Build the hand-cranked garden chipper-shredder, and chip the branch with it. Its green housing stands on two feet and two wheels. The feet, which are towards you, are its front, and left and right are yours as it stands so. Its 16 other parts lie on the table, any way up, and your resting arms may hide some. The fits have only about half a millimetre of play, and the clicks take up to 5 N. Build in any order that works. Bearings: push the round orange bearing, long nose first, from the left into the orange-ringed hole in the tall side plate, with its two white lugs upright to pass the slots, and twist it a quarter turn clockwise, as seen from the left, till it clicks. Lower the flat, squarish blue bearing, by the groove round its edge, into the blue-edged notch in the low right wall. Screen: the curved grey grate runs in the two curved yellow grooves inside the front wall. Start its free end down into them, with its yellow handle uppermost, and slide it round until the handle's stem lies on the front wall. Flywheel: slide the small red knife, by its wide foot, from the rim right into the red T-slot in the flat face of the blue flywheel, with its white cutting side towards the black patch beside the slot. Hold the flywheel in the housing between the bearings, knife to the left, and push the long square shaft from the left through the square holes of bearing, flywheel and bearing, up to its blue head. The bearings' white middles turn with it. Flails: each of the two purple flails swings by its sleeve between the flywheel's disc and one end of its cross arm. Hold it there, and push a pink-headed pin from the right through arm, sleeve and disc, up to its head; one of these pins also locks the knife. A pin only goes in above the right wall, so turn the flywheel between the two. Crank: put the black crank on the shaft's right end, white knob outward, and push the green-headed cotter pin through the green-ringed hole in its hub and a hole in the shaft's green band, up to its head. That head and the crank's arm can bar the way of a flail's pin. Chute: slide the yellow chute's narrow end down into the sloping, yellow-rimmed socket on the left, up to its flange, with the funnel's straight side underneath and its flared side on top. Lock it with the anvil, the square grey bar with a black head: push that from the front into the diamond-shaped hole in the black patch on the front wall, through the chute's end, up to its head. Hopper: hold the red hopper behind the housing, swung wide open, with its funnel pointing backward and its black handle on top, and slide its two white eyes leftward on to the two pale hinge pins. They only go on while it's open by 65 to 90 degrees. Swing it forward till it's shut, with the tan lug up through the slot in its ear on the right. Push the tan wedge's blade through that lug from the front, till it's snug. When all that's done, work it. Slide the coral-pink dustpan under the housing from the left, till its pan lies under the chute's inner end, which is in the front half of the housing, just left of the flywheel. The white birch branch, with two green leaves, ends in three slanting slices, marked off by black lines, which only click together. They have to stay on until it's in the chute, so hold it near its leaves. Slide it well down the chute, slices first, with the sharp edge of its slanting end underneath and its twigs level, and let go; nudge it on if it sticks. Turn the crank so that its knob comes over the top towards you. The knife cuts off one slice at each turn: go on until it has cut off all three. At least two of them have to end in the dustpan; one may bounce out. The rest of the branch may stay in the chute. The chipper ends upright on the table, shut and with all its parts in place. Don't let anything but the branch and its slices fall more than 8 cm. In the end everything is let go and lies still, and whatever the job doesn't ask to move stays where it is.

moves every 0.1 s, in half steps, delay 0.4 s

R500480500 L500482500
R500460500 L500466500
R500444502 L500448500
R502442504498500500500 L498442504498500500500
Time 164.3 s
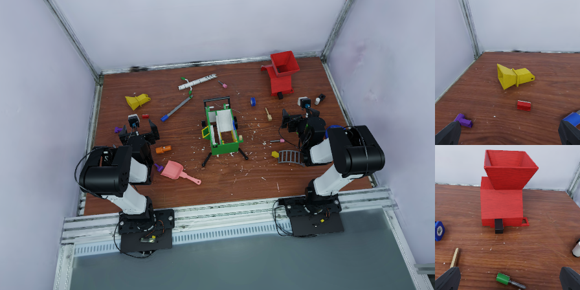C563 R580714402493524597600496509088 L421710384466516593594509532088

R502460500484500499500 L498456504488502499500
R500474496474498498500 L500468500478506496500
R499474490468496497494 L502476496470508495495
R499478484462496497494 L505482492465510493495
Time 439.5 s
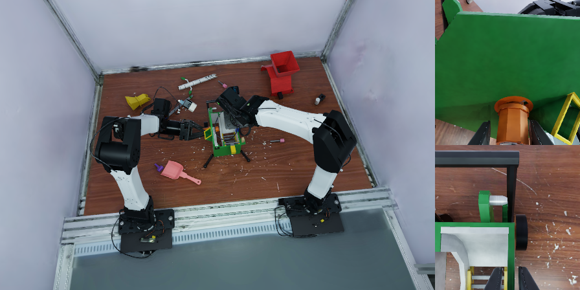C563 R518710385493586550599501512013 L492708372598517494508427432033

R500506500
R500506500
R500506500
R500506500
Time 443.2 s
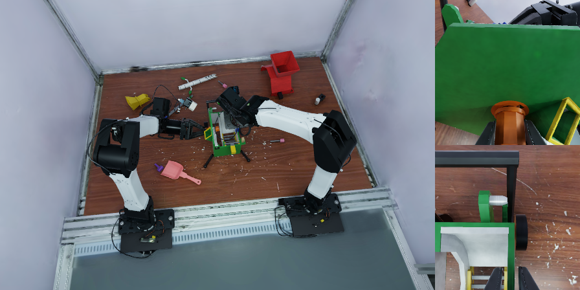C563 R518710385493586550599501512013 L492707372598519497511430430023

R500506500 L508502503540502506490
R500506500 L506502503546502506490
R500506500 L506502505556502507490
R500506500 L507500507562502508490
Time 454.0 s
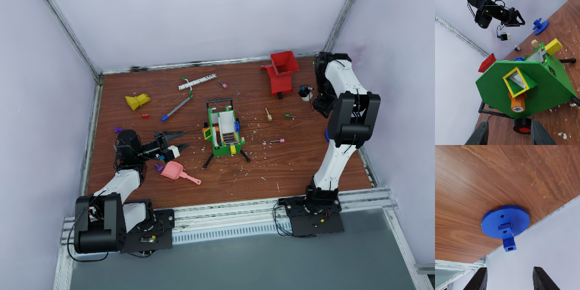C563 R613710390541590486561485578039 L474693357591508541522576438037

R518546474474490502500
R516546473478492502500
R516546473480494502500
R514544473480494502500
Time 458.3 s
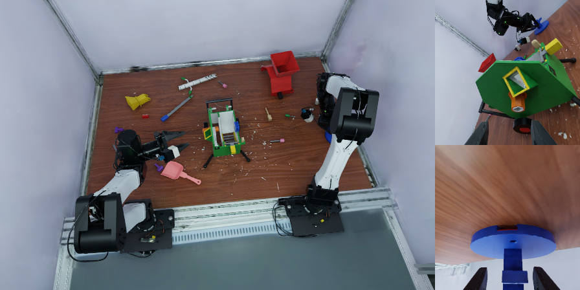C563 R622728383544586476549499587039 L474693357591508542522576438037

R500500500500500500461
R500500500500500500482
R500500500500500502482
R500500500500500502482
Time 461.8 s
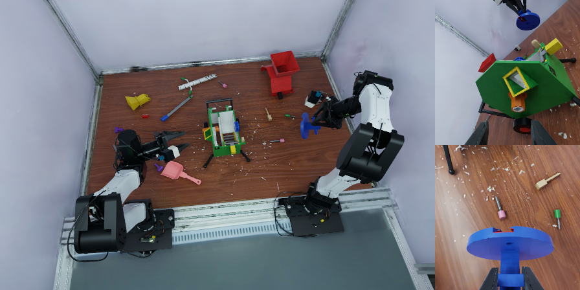C563 R586696373443580518532502595019 L474693357591508542522576438037

R415438486526494547490
R413432488528496551490
R423440489522496544490
R419432489524496548490
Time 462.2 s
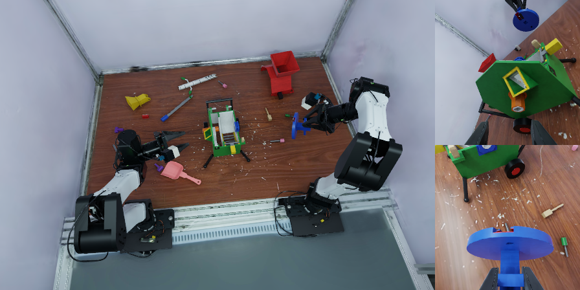C563 R575692369430568521529500596019 L474693357591508542522576438037

R415428488525496553490
R427438487520496546490
R433432488522494546490
R436428494522494546490
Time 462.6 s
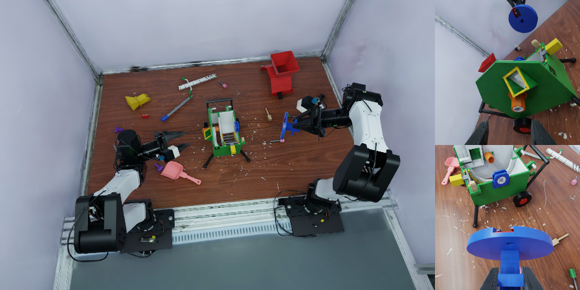C563 R566688367420555525528496596019 L474693357591508542522576438037

R435434490520492546490
R439430488520492544490
R449428491520492540490
R455430492519492538490
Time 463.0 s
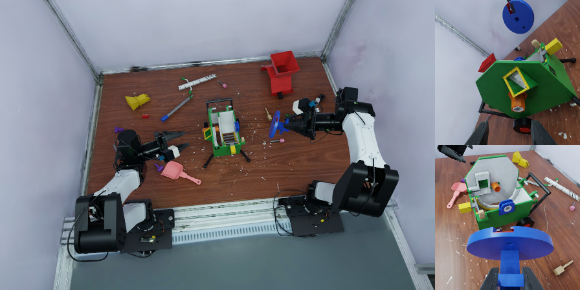C563 R556684365412539528528494596019 L474693357591508542522576438037

R457430492519490534490
R459430490521488532490
R459428488523488530490
R459426484526488528490
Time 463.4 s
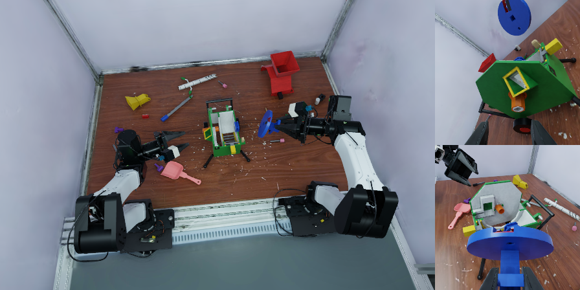C563 R550682363408526530529494596019 L474693357591508542522576438037

R460424480528488529490
R460422480530492529490
R460420480531494531490
R458418478531496533490
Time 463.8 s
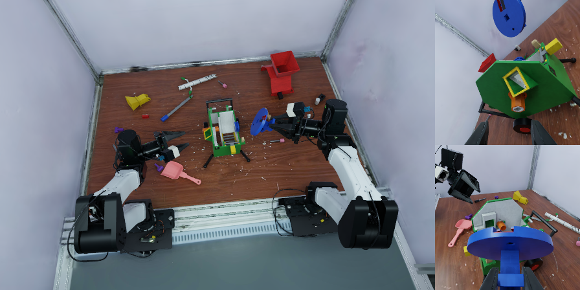C563 R544680363405514529529496596019 L474693357591508542522576438037

R458416478533496537490
R458416478533498539490
R466416479533500539490
R476414480533502537490
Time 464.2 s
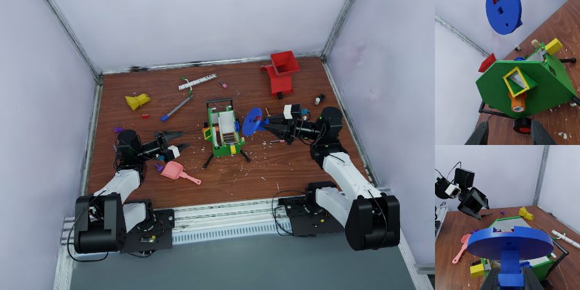C563 R538675360403501524524494597019 L474693357591508542522576438037

R492420481531504531490
R500430482526504524490
R506444482520504518490
R504454482517502514490
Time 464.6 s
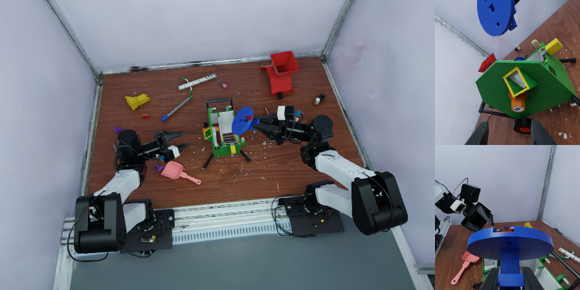C563 R530673359403489521522493597019 L474693357591508542522576438037

R504460482515502511490
R502462482513500511490
R503464484513500511490
R503474488509500507490
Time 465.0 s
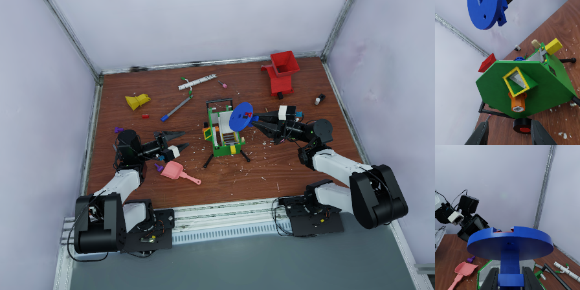C563 R529668359404481522524488596019 L474693357591508542522576438037

R503484494506502505490
R500494496
hold
R500504504
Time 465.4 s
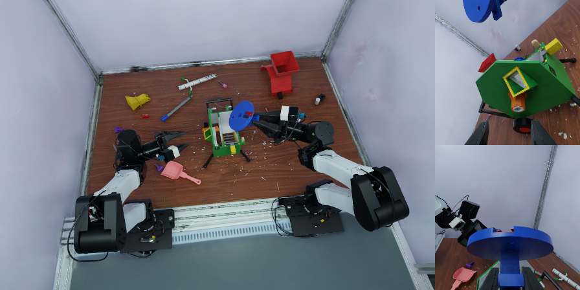C563 R529665358405477521524485596019 L474693357591508542522576438037

R500504504
R500504504
R500504504
R500504502
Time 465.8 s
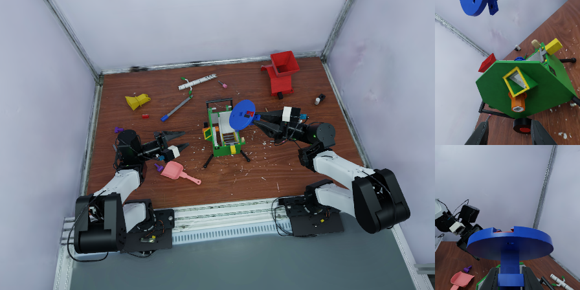C563 R529663357405475521525483595019 L474693357591508542522576438037

R500504502
R500504502
hold
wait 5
L496504504498498504500
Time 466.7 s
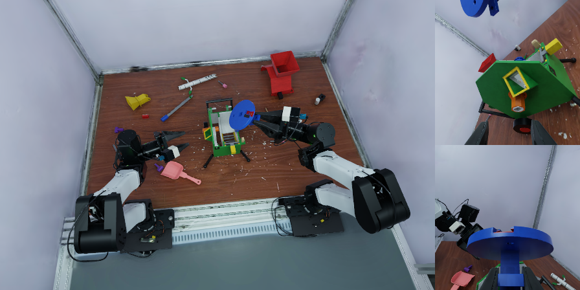C563 R529663357405475521525484595019 L474693357591508542522576438037

L491506509495496508500
L482510518491494515500
L476514526488492519500
L467522531482490526500
L463536531475490530500
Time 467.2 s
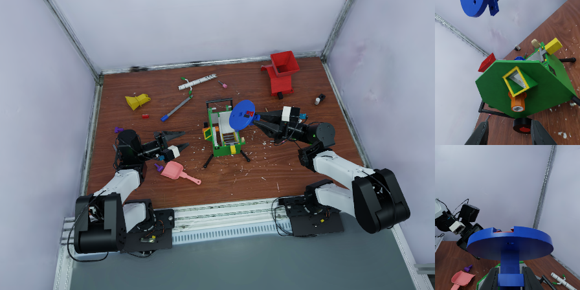C563 R529663357405475521525484595019 L474693358590509542521575438037

L454546538469488535500
L450552540464486539500
L444552541462486543500
L442550541462486545500
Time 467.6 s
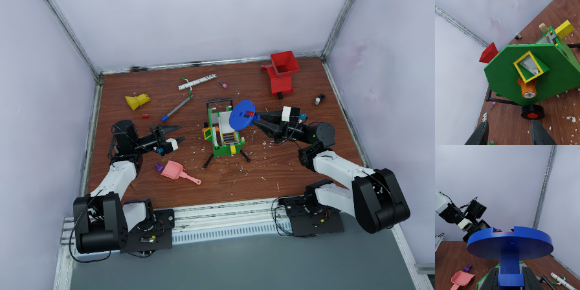C563 R529663357405475521525484595019 L469692365586520547516576437037

L438548541460486545500
L438546539460484545500
L438544539460484545500
L438542539460484545500
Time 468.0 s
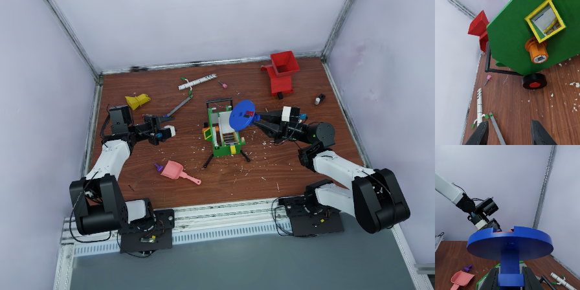C563 R529663357405475521525484595019 L461695376576542549508569428037

L438542539460484545500
L440540539460484545500
L441540535460484545500
L443540533460486545500
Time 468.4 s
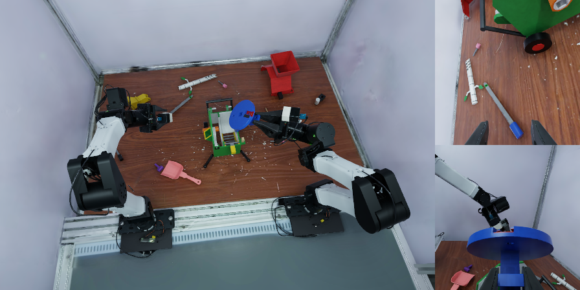C563 R529663357405475521525484595019 L452698385562562548501560420037

L445542527458484544500
L446544523458484544500
L448546517458482544496
L449548513458480544500
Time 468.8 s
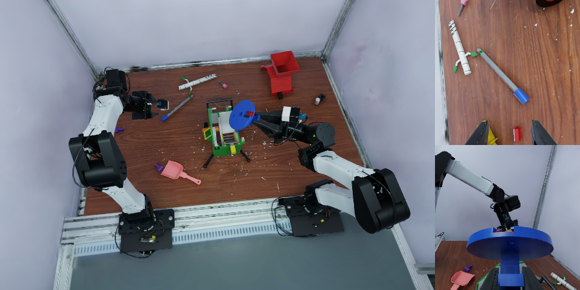C563 R529663357405475521525484595019 L440702398539582542496547412037

L451552508458480544500
L453554504458480544500
L456558496458480544500
L463556489460480543500
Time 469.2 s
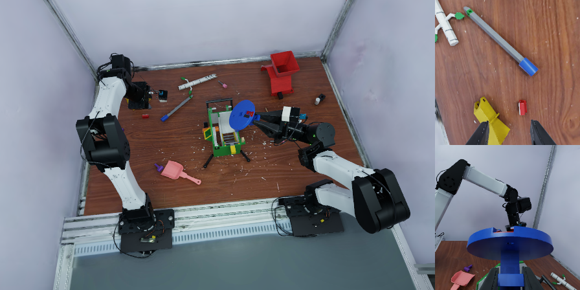C563 R529663357405475521525484595019 L432705406519593533494534406035

L474546480465484533500
L480540474469486527500
L484536472474488524500
L488534475476490522500
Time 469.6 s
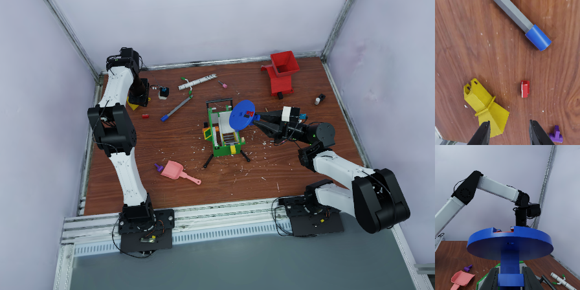C563 R529663357405475521525484595019 L424713412493598517498517402034

L494530477478492516500
L498528480483494512500
L498526478485496507500
L498526480488498505500
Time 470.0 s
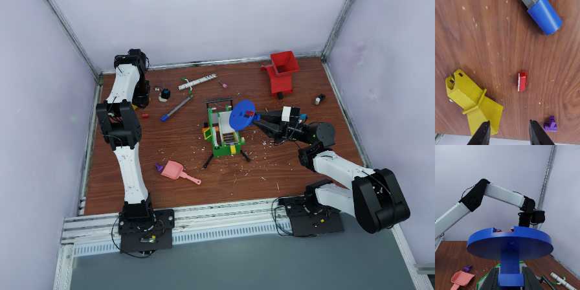C563 R529663357405475521525484595019 L421717412482598509502510400034

L498532480488498505500
L496538480486498505500
L498536480486498503500
L500532480488498501500
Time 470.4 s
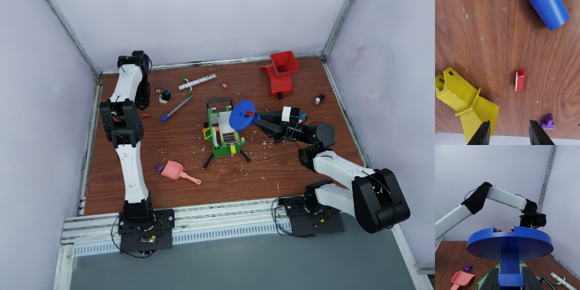C563 R529663357405475521525484595019 L420719412476597505504507400034

L504528480488500501500
L504524480488500501500
L506520482490500501500
L504520482490500501500
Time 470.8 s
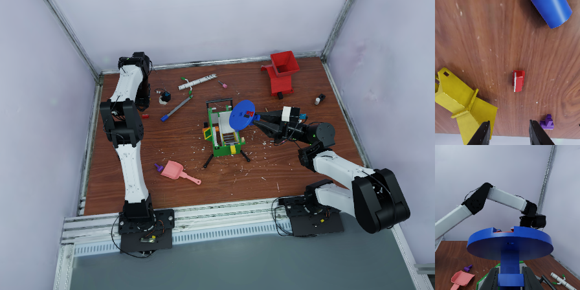C563 R529663357405475521525484595019 L419721412475597504504506400034

L502520482490498501500
L501514486492498501500
L501510490494500501500
L503504492
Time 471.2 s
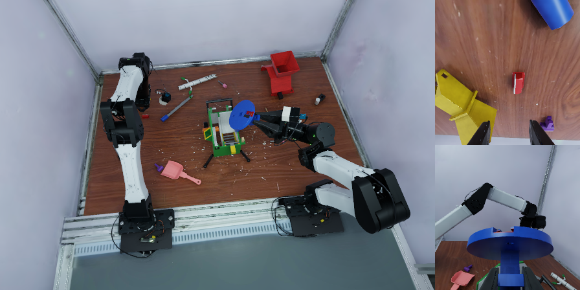C563 R529663357405475521525484595019 L419722411475597503505504400034

L502500496
hold
hold
hold
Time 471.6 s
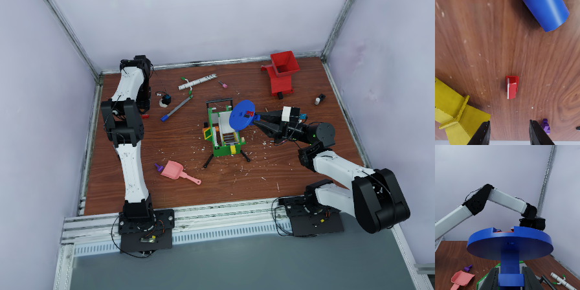C563 R529663357405475521525484595019 L419724409474597500505501400034

hold
hold
hold
hold
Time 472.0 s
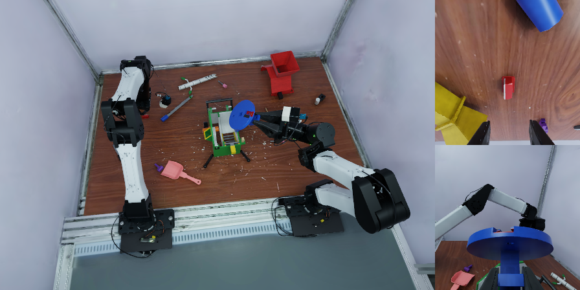C563 R529663357405475521525484595019 L419724409474597499505500400034

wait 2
L498514504
L496528504502502498500
L496534504
L494536501
L491530505
L491528505
L494524503
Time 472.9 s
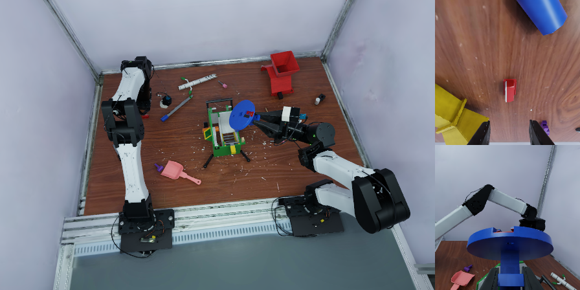C563 R529663357405475521525484595019 L419726409474597499505500400034

L492524501
L490524499
L488528497
L488526499
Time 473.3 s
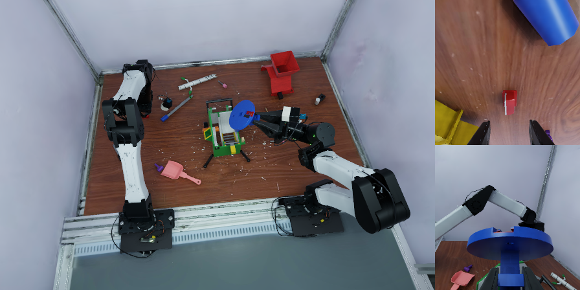C563 R529663357405475521525484595019 L419729409474597500504501400034

L488522499
L490516499
L492512497
L492512495
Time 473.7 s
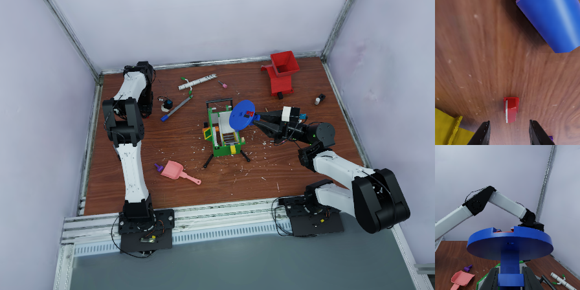C563 R529663357405475521525484595019 L419732409474597500504501400034

L492512495
L492510495
L492506497
L496504500
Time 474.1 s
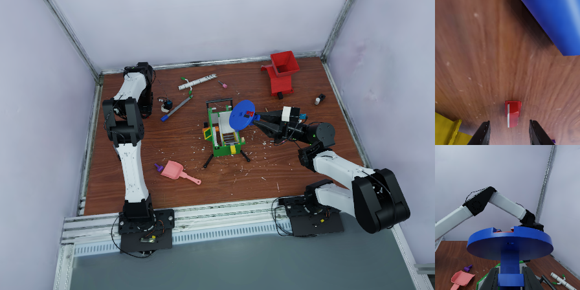C563 R529663357405475521525484595019 L419732410474597501504502400034

hold
hold
hold
L502500500502500500467
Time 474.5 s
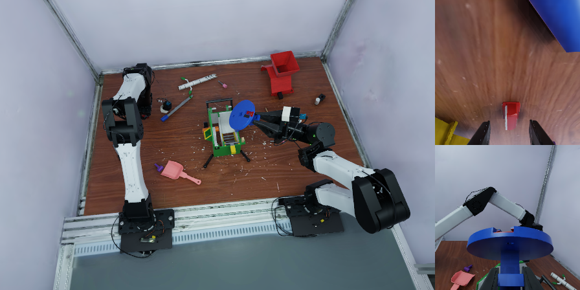C563 R529663357405475521525484595019 L418733409474597500504501400034

L502500500502500500467
L502498500502500500487
L502496500502500500492
L502496498500500500492
